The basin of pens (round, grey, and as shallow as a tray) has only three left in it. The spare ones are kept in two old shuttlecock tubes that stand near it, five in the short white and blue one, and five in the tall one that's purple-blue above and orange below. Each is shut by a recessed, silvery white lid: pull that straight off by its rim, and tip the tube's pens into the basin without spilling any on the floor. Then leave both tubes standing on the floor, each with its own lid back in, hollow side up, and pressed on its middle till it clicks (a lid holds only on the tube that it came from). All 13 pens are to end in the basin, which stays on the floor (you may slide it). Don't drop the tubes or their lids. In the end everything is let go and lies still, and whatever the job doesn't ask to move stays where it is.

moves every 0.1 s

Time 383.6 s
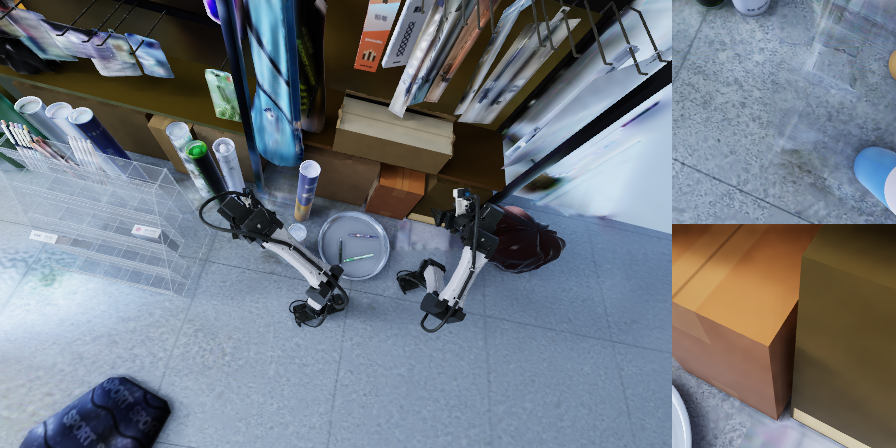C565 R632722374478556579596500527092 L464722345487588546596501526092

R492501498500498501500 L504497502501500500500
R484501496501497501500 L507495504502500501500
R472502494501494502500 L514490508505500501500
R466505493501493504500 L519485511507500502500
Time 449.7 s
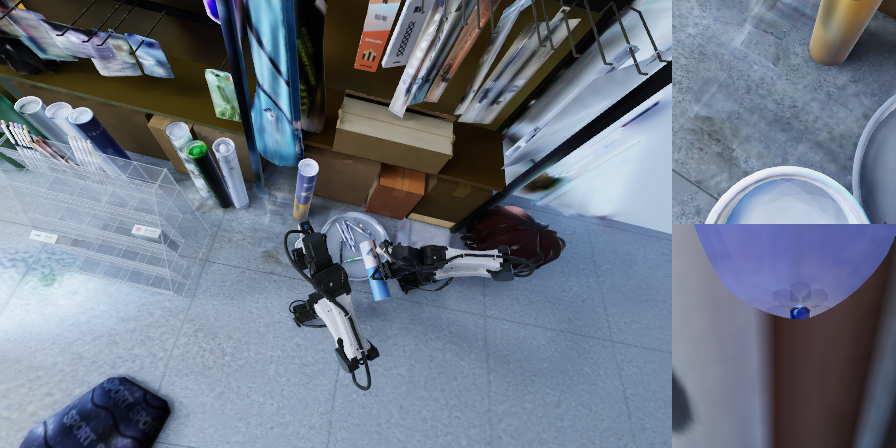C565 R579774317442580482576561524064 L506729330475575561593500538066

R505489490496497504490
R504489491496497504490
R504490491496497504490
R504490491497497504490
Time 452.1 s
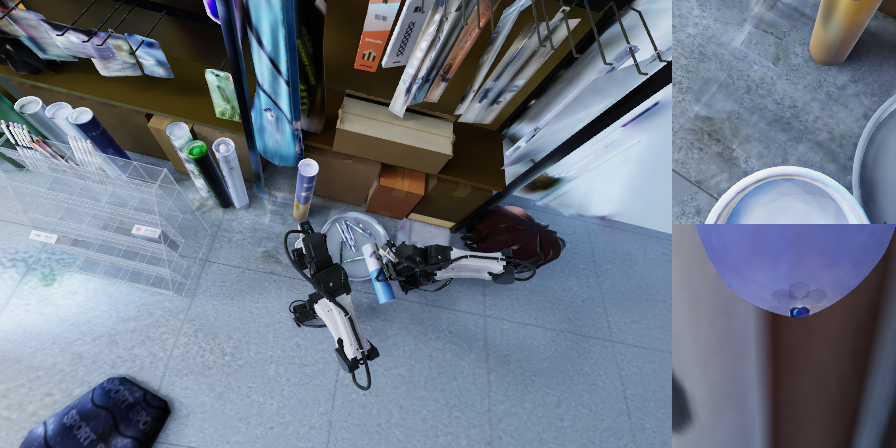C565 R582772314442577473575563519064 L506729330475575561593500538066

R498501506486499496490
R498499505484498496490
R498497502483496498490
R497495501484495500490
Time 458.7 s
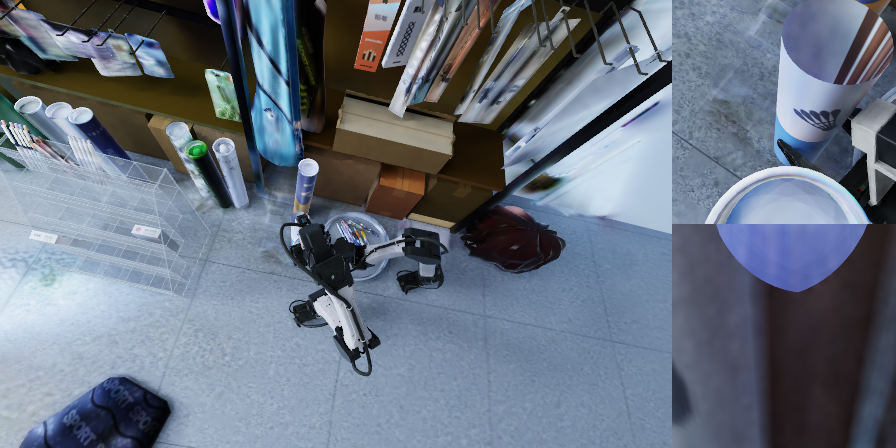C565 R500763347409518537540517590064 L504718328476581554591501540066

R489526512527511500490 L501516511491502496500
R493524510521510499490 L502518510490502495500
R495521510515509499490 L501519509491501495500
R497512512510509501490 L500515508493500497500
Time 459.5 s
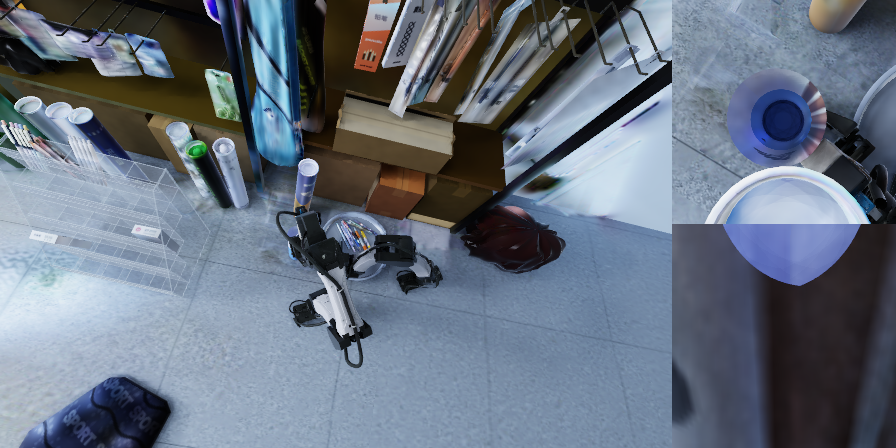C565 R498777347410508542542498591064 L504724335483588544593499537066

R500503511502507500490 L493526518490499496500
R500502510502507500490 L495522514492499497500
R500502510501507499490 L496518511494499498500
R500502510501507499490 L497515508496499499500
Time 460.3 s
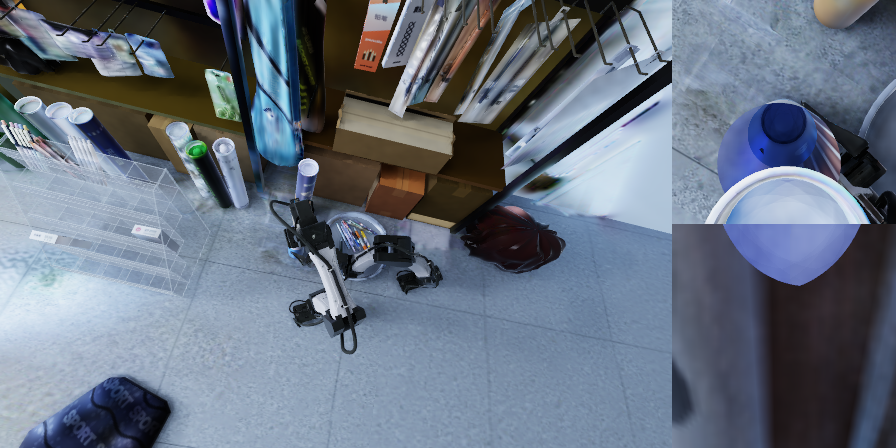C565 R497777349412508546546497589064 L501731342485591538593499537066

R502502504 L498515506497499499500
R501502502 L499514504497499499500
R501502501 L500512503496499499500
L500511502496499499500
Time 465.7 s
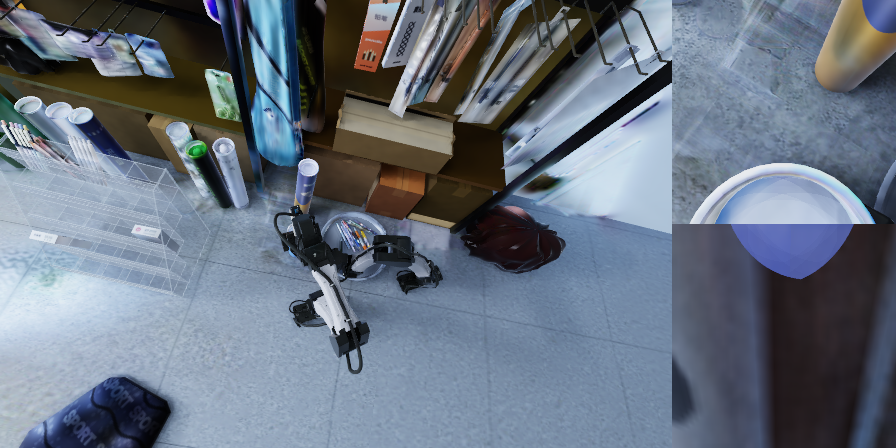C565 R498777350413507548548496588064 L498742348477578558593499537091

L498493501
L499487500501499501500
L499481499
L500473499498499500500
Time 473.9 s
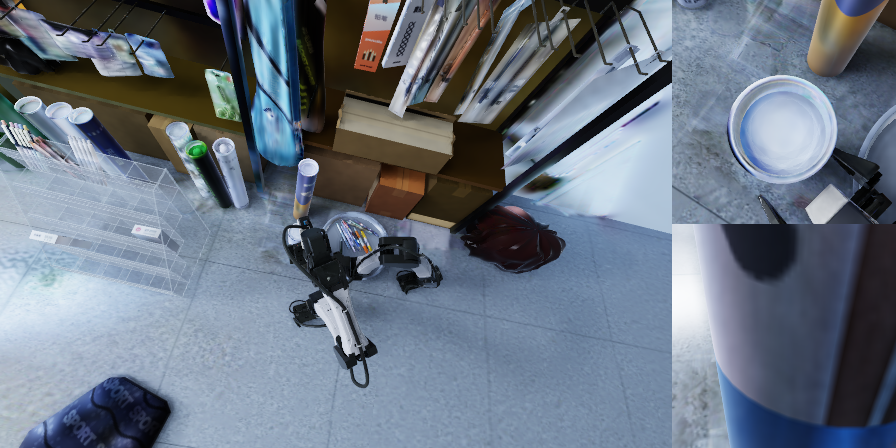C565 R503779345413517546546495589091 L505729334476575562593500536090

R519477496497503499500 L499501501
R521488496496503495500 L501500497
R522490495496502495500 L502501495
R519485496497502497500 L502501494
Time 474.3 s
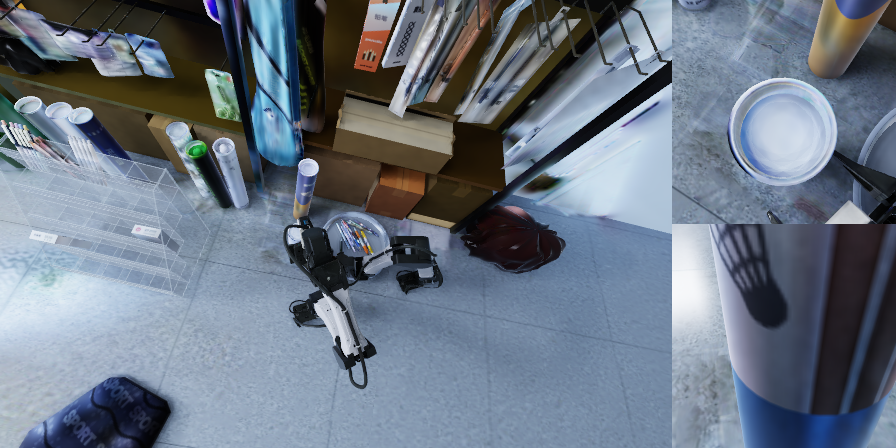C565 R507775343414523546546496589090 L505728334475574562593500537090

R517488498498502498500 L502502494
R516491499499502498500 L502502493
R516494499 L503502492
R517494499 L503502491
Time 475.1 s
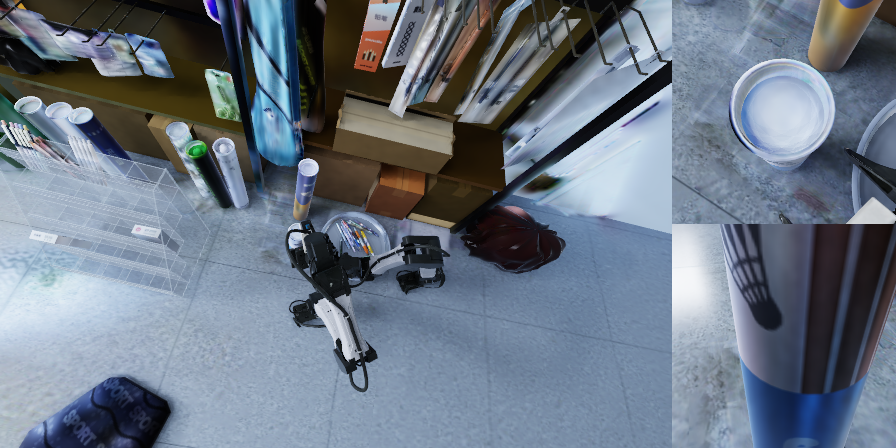C565 R511772341415526545546496589091 L506728331475574563593500537091

R510498502 L501502497
R510498502 L501502498
R510498502 L501502498
R510498502
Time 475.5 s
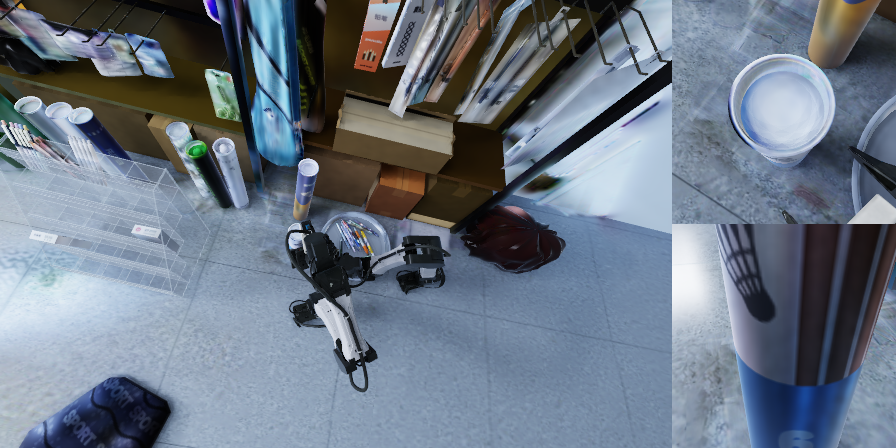C565 R512772341415526546546496589091 L506728331475574562593500537091

R507497502
R504498501
R502500500
hold
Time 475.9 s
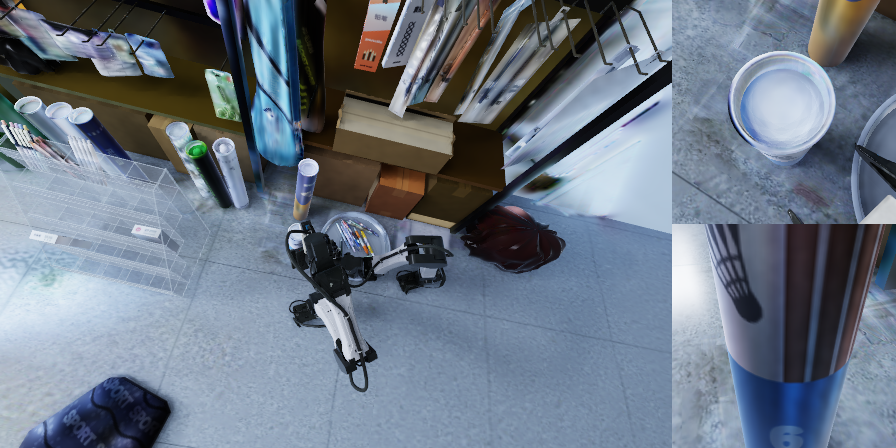C565 R513771341416526547547496588091 L506729331475575562593500537091

hold
hold
hold
hold
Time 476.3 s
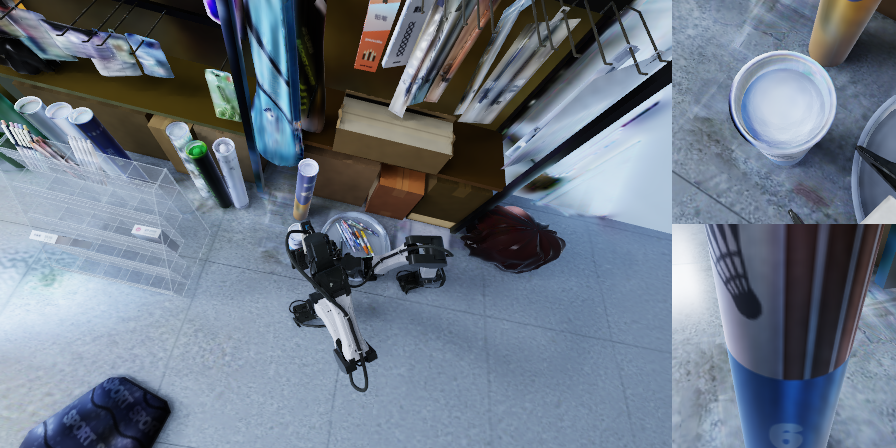C565 R514771341416526547547496588091 L506729331475575562593500538091

hold
hold
hold
hold
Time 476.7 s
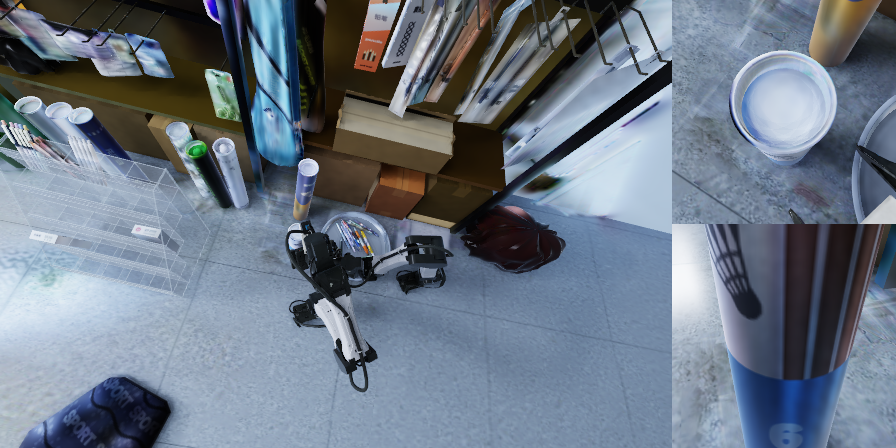C565 R514771341416526547547496588091 L506729330475575561593500538091

hold
hold
hold
hold
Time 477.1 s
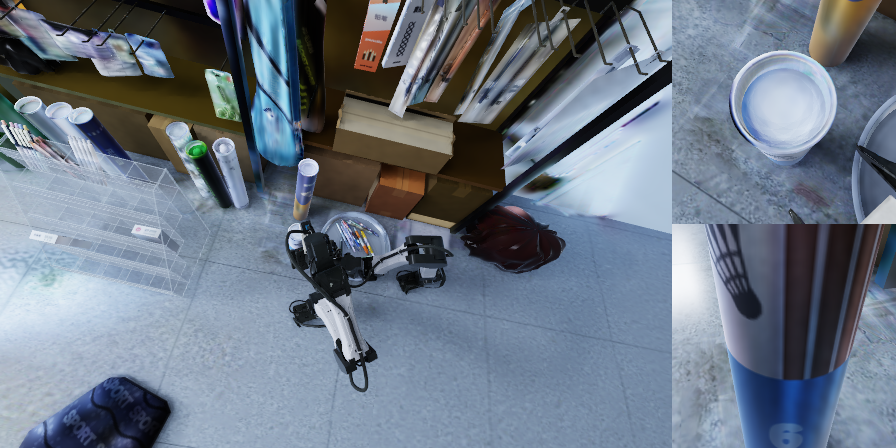C565 R514771341416526547547496588091 L506729330475575561593500538091

done
